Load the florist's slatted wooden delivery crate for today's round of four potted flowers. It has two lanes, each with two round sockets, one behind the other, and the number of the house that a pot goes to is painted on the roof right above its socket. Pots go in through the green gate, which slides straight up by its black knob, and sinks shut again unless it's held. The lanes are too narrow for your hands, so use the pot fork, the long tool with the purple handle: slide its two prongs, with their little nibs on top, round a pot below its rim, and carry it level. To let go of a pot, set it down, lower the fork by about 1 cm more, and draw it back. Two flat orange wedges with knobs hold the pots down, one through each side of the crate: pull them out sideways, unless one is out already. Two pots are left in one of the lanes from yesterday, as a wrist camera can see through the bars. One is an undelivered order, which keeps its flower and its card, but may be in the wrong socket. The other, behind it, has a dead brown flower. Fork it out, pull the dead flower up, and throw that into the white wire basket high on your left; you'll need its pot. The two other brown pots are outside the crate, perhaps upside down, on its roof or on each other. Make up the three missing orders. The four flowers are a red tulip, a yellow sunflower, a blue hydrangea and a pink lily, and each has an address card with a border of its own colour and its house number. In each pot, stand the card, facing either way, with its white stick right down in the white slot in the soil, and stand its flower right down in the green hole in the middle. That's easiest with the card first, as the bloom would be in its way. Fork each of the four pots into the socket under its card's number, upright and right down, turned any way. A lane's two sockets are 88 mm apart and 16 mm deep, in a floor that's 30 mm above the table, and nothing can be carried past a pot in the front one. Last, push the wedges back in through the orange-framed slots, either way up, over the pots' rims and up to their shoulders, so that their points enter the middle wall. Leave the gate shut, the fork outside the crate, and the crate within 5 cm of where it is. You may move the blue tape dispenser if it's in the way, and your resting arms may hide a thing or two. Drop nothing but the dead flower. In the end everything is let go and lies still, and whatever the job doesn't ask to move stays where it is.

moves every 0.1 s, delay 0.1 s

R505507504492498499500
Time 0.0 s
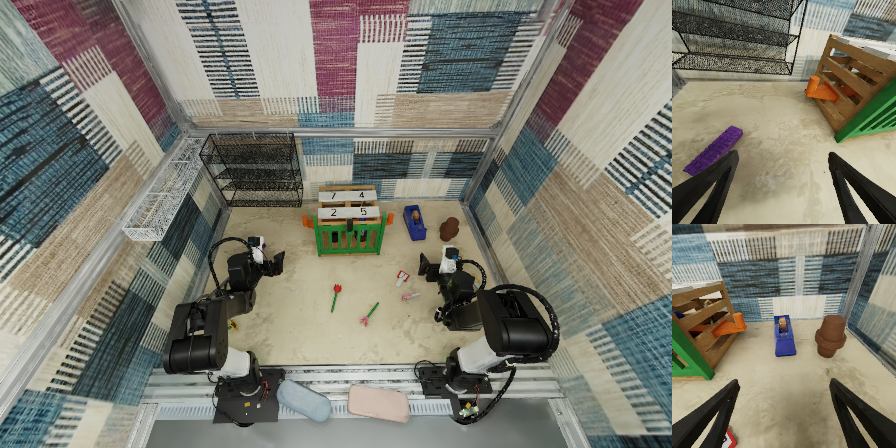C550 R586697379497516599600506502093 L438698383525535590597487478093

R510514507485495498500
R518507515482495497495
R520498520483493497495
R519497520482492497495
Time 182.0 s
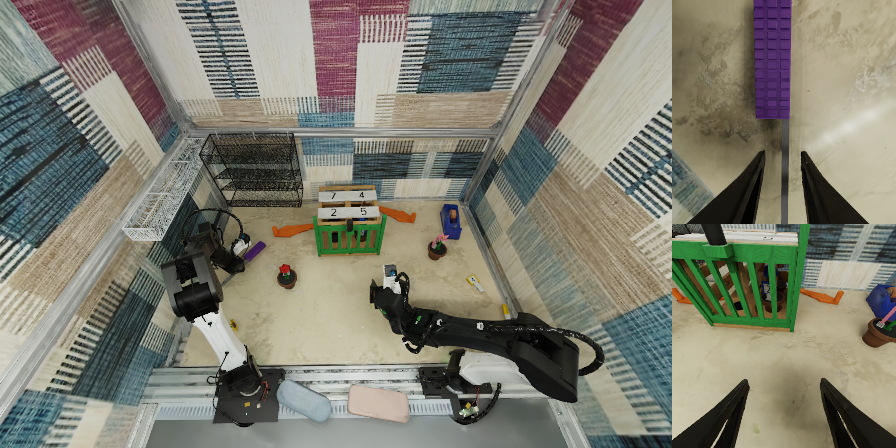C550 R537698354492543590600498509074 L403720378515597521585498447036

L503508497
L503507497
L503507496
L502506497
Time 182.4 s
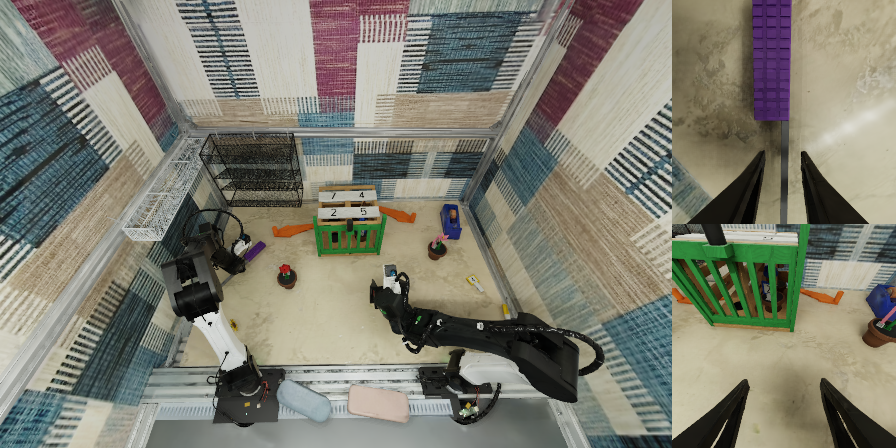C550 R537698354492543590600498509074 L403721378515597521585498447036

L500504498
L499502499
hold
hold
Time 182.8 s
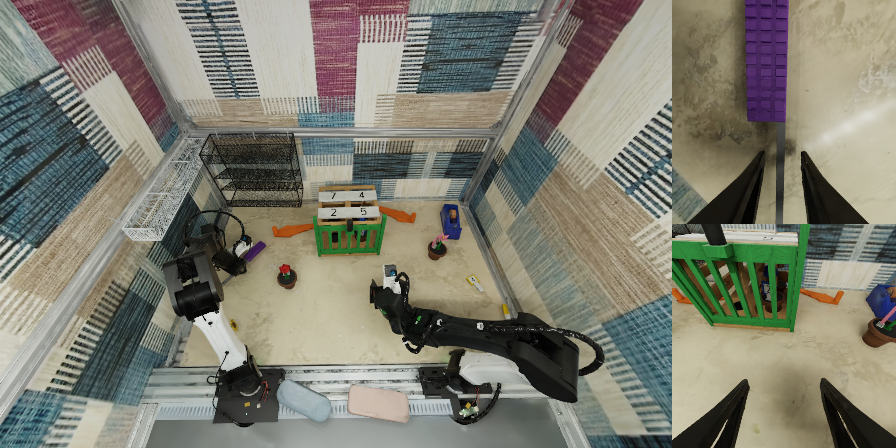C550 R537698354492543590600498509074 L403722377514597520586498448036

hold
hold
R499497491496498496500 L500499500500501500464
R497494482492495493500 L500499500500501500464
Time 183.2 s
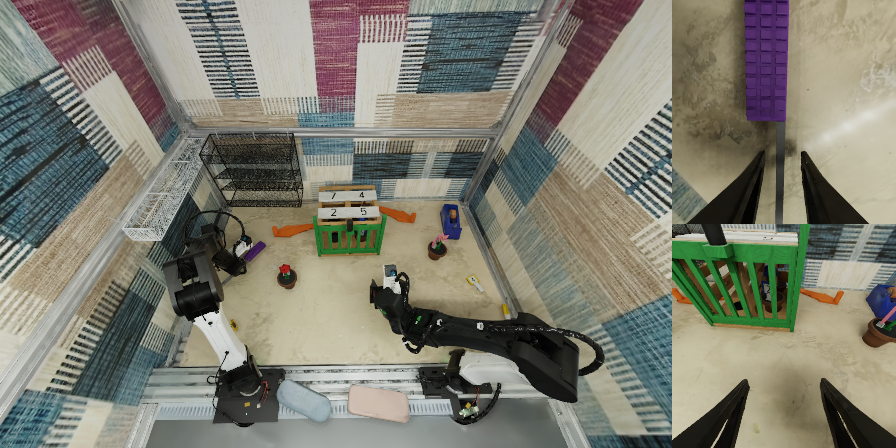C550 R537698354493543590600498509074 L403722377514597520586498448015

R492483475491492493495 L500499500500501500485
R489475473491491495495 L500499500500501500494
R491477474491491494500 L500499500500501500494
R492479473491491493495 L500499500500501500494
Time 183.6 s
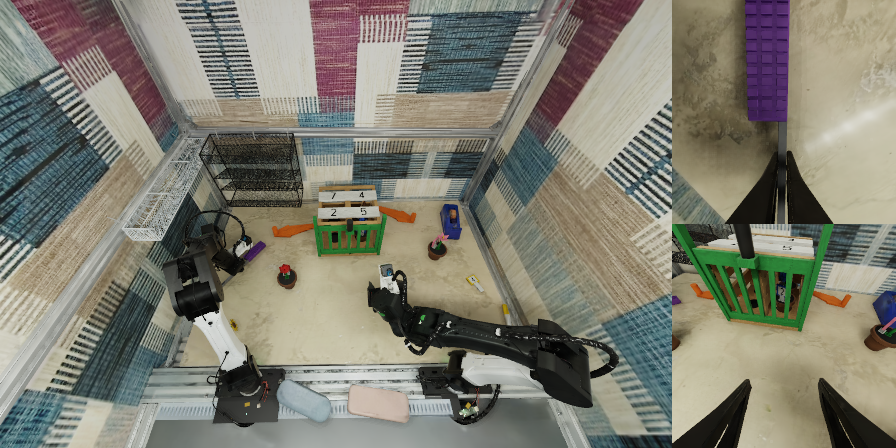C550 R532688347485548586598497519070 L403722377514597520586498448007

R492480472490491492495
R492481473491491493500
R489474470490490494500 L501487499
R488470466489489493500 L502475498500501499494
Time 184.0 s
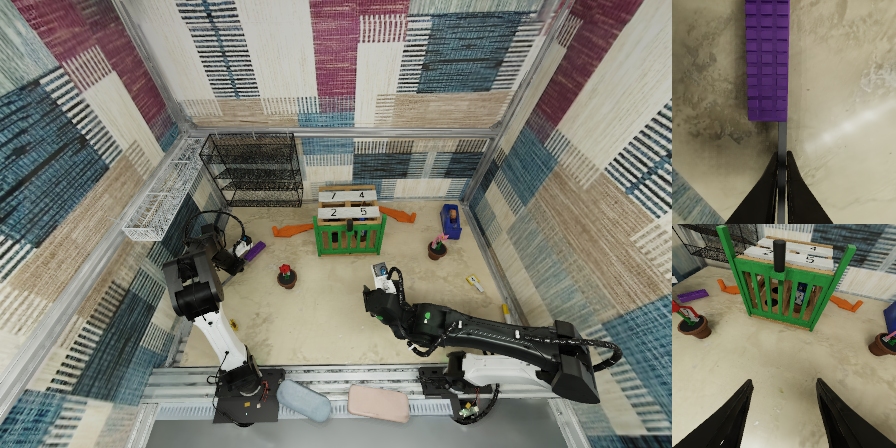C550 R526679340477554581595495530065 L403722377514597520586498448007

R485464463488487493492 L508460497503504500494
R485465462488487491492 L512446500509506501494
R487471462488487489492 L524440495515510502494
R488473461488486487500 L534438490519514502494
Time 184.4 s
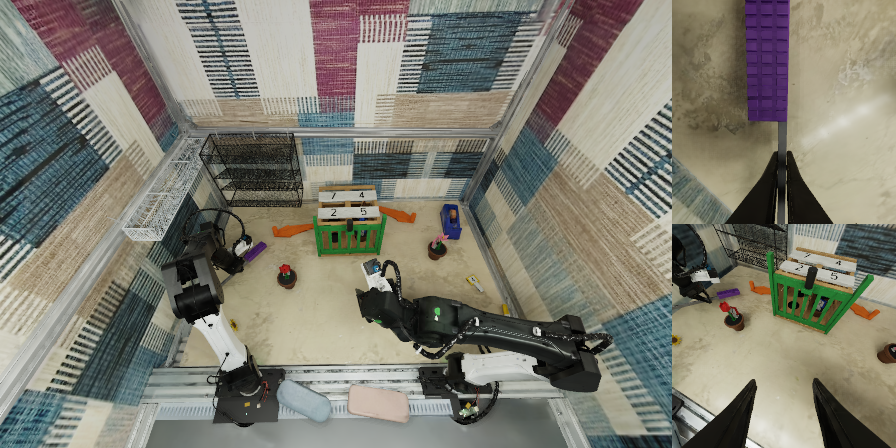C550 R516661329465560572589499545057 L406714375514597520583499445007

R488472462488487488494 L543445484520517501494
R487469464489487490500 L545453484520518500494
R489474469491489492495 L543458487520518499494
R491480474492491493500 L540459491521518499494
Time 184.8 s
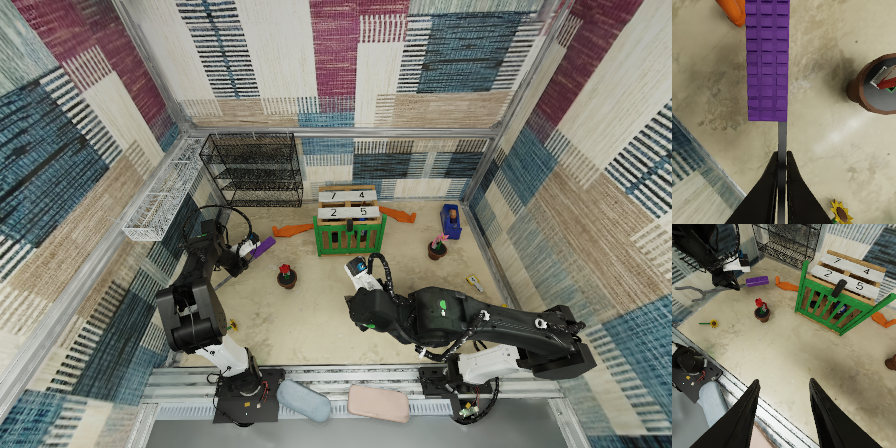C550 R508647318457567560582501558050 L419700367517594531573510432007

R498494483495494492500 L537459494523518499494
R503504490496497492500 L537459496524518499494
R507510495498499493500 L536460496524518499494
R505509497498500495500 L536460497524519498494
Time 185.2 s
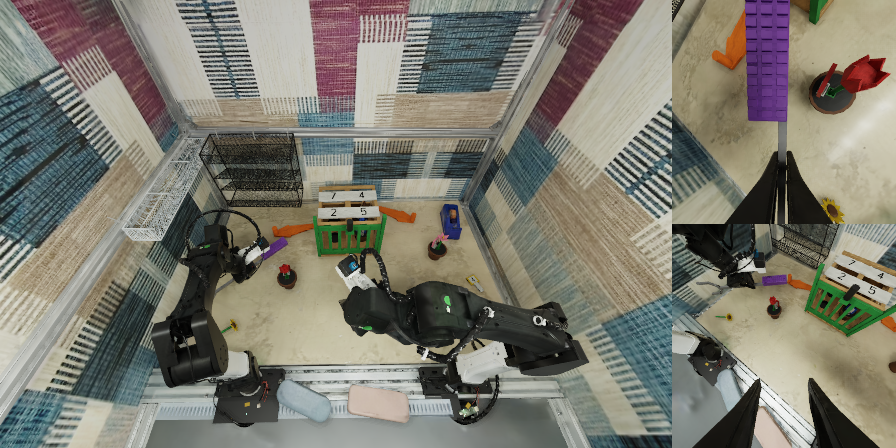C550 R506643315456570556579500561049 L429691362523588543560522423007

R503507498499500496500 L535460497524519498494
R502506498499500497500 L534460496524519498494
R502505498 L534461495524519498494
R501504498 L534461495525519498494
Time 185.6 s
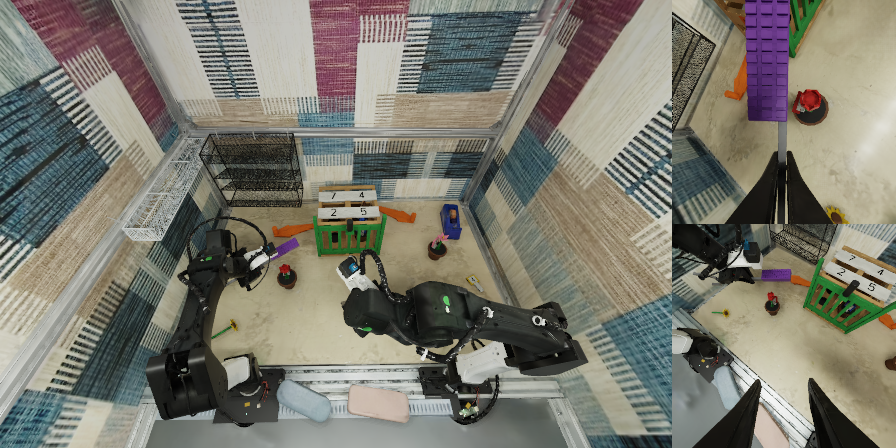C550 R507644314458572556579499561049 L438683358531580552546535419007

R500502499 L533462494525520498494
L533462494525520497494
L532462494525520497494
L533462494525520497494
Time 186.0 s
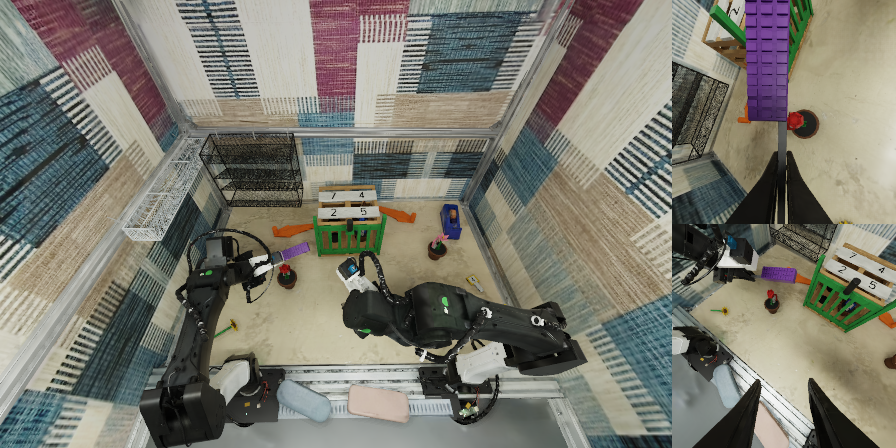C550 R507645314458572555579498561049 L447675354541570559532549419007

L533462493525520497494
L532462493526520497494
L531464492526519496494
L531464491526519496494
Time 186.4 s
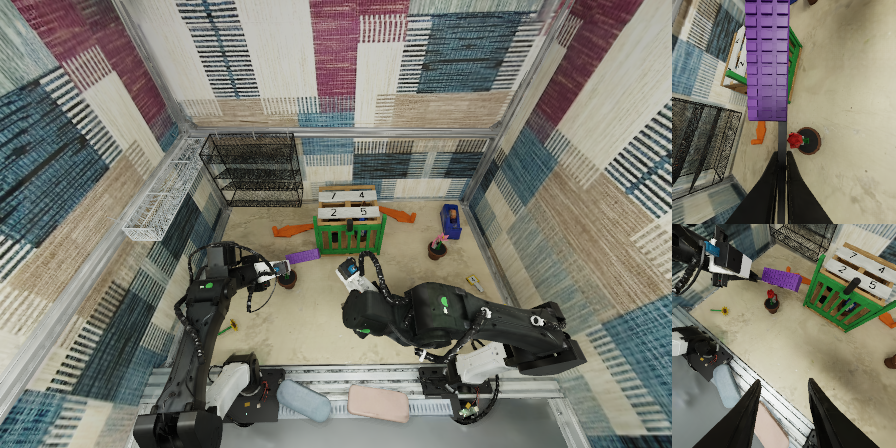C550 R507645314458572555579498561049 L455669351552559562518563424007

L531465491527520496494
L531464490527520496494
L531465490527519496494
L531465489527519495494
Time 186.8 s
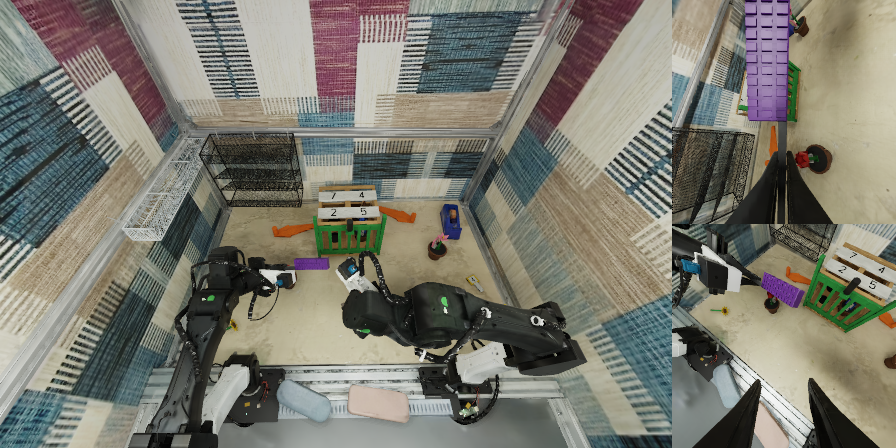C550 R507645314458572555579498561049 L463665347564547561507575434007

L530466488528519495494
L529467488528518495494
L529468487529518495494
L530468487529518494494
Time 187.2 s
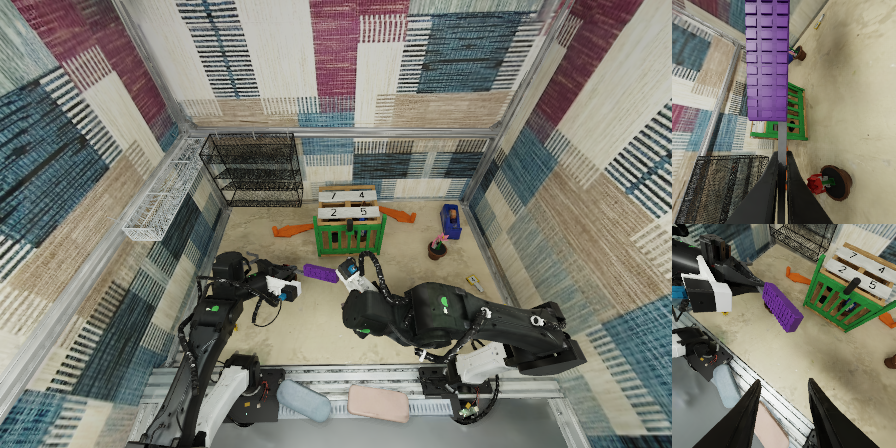C550 R507645314458572555579498561049 L471661343575535557499586448007

L530468487530517494494
L530469486530517493494
L531470486531516493494
L531471486531516492494
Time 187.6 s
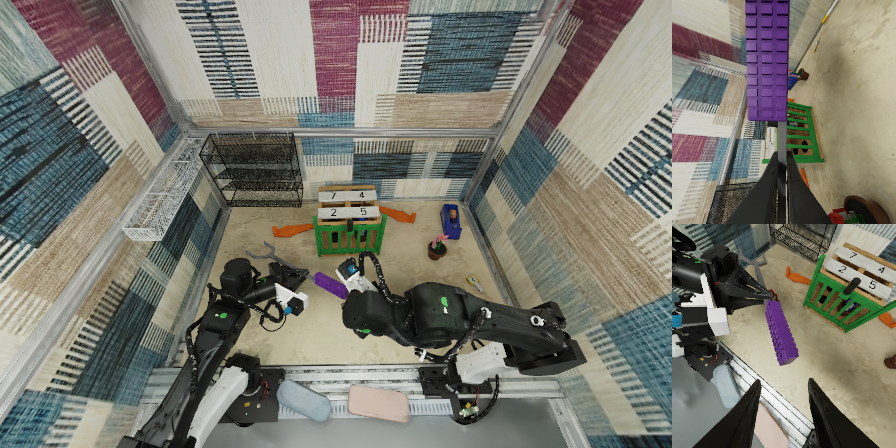C550 R507645314458572555579498561049 L481660339585522548495594466007

L530473487529514492494
L525475490525511492494
L520476492522509492494
L514479495518506493494
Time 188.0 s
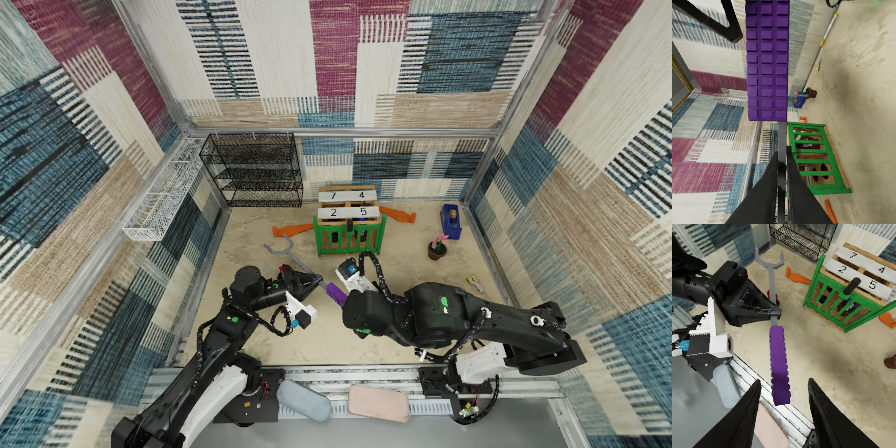C550 R507645314458572555579498561049 L490659335592511537495598483007

L510481496516504493494
L508482496514503494494
L507484496511503494494
L507484497511502495494
